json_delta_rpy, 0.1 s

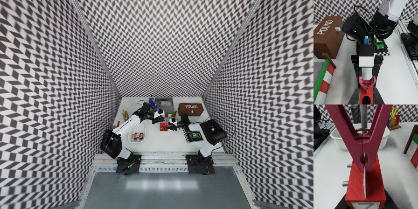R 269 -35 95, 0 96 -27, 100 0 0, 34. L 268 14 228, 0 -91 -42, -100 0 0, 16. Camera -112 59 896, 63 1 -77, 0 -100 -1

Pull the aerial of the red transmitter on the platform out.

{"right": {"position": {"x": -0.2, "y": -0.4, "z": -1.2}, "grip": 0.00}, "left": {"position": {"x": -0.1, "y": 0.0, "z": 0.4}, "rotation": {"roll": -0.1, "pitch": -0.1, "yaw": 0.0}, "grip": 0.35}}
